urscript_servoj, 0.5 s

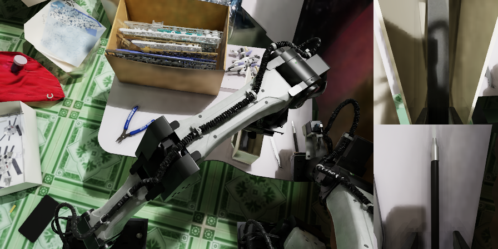R joints -28 65 20 -24 -13 -29, 206 -289 14, 43 2 -90, 5 -100 0, 35. L joints -54 138 135 -91 1 -41, 261 -146 107, -5 4 -100, -22 -97 -3, 20. Camera 56 -2 729, 32 3 -95, 3 -100 -2
servoj([-0.4970, 1.1294, 0.3571, -0.4164, -0.2299, -0.5028]) # right
rq_move(160) # right
servoj([-0.9428, 2.4071, 2.3614, -1.5851, 0.0149, -0.7217]) # left
rq_move(200) # left

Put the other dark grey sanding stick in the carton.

servoj([-0.4956, 1.1406, 0.3487, -0.4152, -0.2207, -0.5054]) # right
rq_move(172) # right
servoj([-0.9425, 2.3984, 2.3557, -1.5823, 0.0142, -0.7218]) # left
rq_move(224) # left
